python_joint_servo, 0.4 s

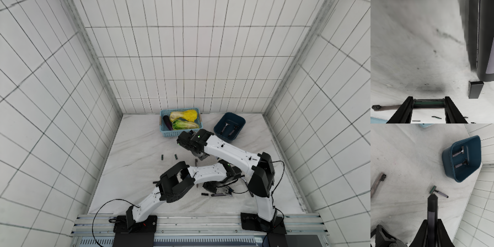R joints 60 116 110 -84 40 18, 312 -58 191, 51 -37 -77, 41 -68 60, 12. L joints -69 134 105 -73 -16 43, 186 -52 21, 18 27 -94, -91 40 -5, 38. Camera -118 61 892, 65 0 -76, 0 -100 -1
right.servo_j([1.046, 2.020, 1.911, -1.469, 0.694, 0.319])
right.gripper.move(0.012)
left.servo_j([-1.200, 2.332, 1.829, -1.266, -0.272, 0.750])
left.gripper.move(0.038)

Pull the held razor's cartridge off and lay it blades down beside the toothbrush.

right.gripper.move(0.000)
left.servo_j([-1.192, 2.346, 1.826, -1.305, -0.253, 0.754])
left.gripper.move(0.000)
